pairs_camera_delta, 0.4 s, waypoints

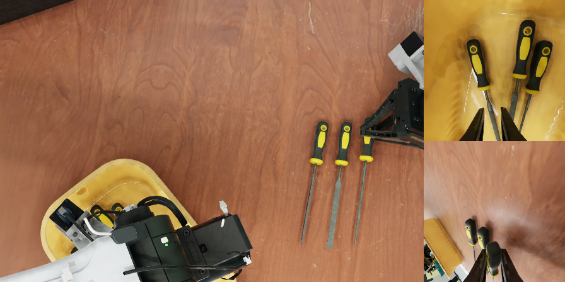R 217 -13 761, -61 24 75, 79 24 56, 17. L -102 165 700, -24 22 95, 62 -72 32, 19. Camera 756, 0 -28 -96

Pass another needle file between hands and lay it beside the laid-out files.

R: position x=+0 y=+6 z=+4 rotation rx=-1.1 ry=-0.4 rz=+0.4 grip=-17 | L: position x=-5 y=+4 z=+1 rotation rx=-1.3 ry=-1.3 rz=-0.1 grip=+1
